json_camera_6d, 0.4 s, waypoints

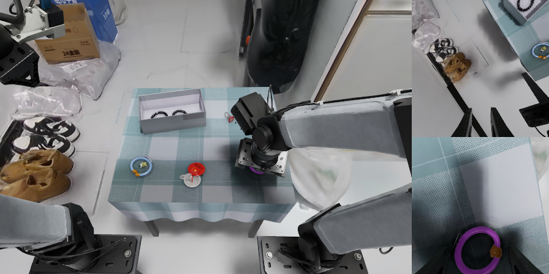R 138 69 637, 10 33 94, 96 20 -17, 69. L -323 -108 447, -10 31 95, 80 59 -11, 23. Camera 571, 0 -60 -80
{"right": {"position": [0.138, 0.069, 0.637], "rotation": [0.249, -0.922, 0.296, 0.963, 0.205, -0.172], "gripper": 0.069}, "left": {"position": [-0.323, -0.108, 0.447], "rotation": [0.596, -0.743, 0.306, 0.797, 0.594, -0.109], "gripper": 0.023}}

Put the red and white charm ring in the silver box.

{"right": {"position": [0.142, 0.066, 0.637], "rotation": [0.247, -0.927, 0.283, 0.963, 0.201, -0.182], "gripper": 0.070}, "left": {"position": [-0.323, -0.108, 0.447], "rotation": [0.596, -0.742, 0.306, 0.797, 0.594, -0.109], "gripper": 0.023}}
